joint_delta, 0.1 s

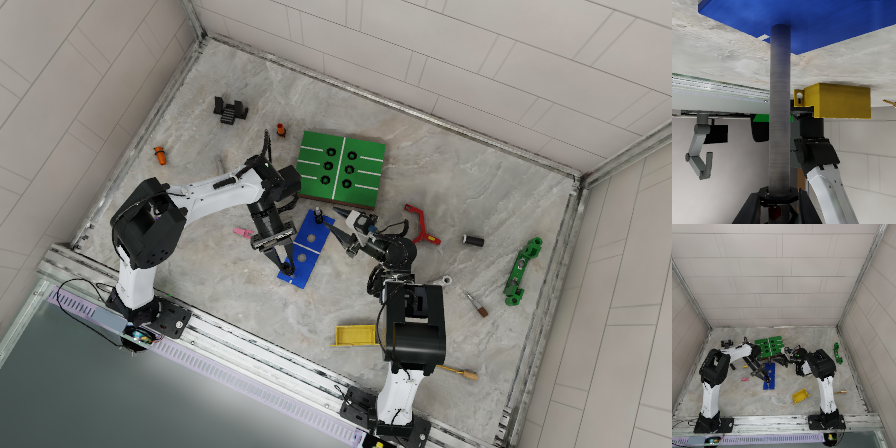R joints 19 125 45 83 -61 3, 358 -22 126, 17 99 2, -99 17 1, 38. L joints -27 122 85 -76 56 -61, 217 29 102, -60 -62 -51, 72 -70 0, 21. Camera 128 -128 1012, 24 10 -97, 40 -92 0

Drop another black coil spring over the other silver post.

R500500500500500500501 L499501503501499490499
